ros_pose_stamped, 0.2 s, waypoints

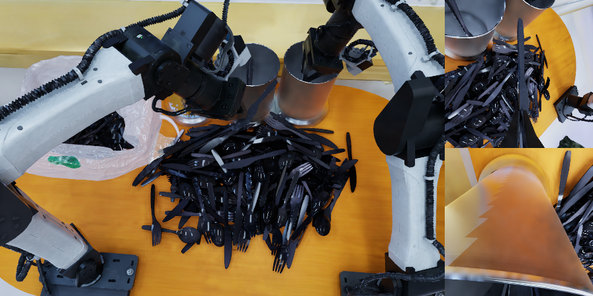R 445 -137 148, 2 27 -96, -100 -6 -4, 22. L 280 8 221, 17 -57 -80, -39 -79 48, 4. Camera -67 0 729, 46 7 -88, 8 -100 -3
right_pose: {position: {x: 0.4449, y: -0.1366, z: 0.1479}, orientation: {x: -0.724, y: 0.676, z: 0.083, w: 0.106}}
right_gripper: {position: 0.0225}
left_pose: {position: {x: 0.2797, y: 0.0085, z: 0.2208}, orientation: {x: 0.935, y: -0.168, z: 0.141, w: 0.280}}
left_gripper: {position: 0.0037}

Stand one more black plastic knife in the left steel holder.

right_pose: {position: {x: 0.4445, y: -0.1369, z: 0.1521}, orientation: {x: -0.728, y: 0.673, z: 0.078, w: 0.108}}
right_gripper: {position: 0.0230}
left_pose: {position: {x: 0.2665, y: 0.0380, z: 0.2672}, orientation: {x: 0.951, y: 0.012, z: 0.065, w: 0.302}}
left_gripper: {position: 0.0000}
